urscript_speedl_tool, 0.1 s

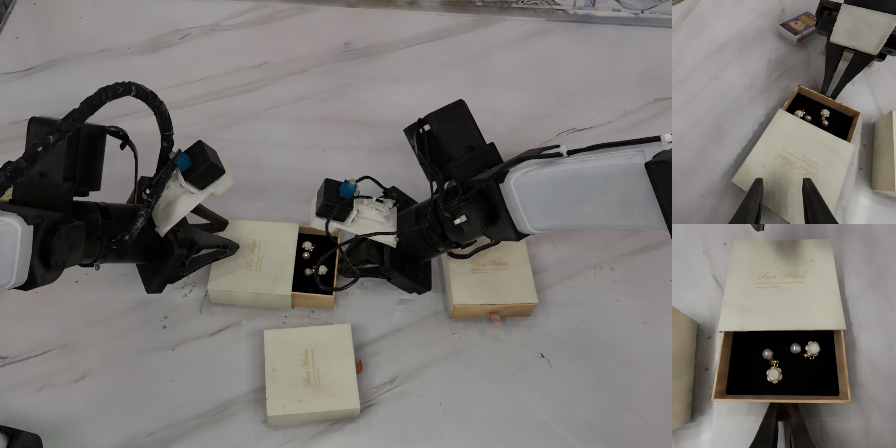R 20 680 396, -70 72 4, 7 1 100, 10. L -118 631 402, 73 59 35, 43 -1 -90, 30. Camera 707, 0 83 55, 100 -1 0

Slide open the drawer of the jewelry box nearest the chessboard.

speedl(in_tool([0.000, 0.000, 0.000, 0.00, 0.00, 0.00]), a=5) # right
rq_move(234) # right
speedl(in_tool([-0.036, 0.001, 0.024, -0.01, 0.01, 0.03]), a=5) # left
rq_move(172) # left
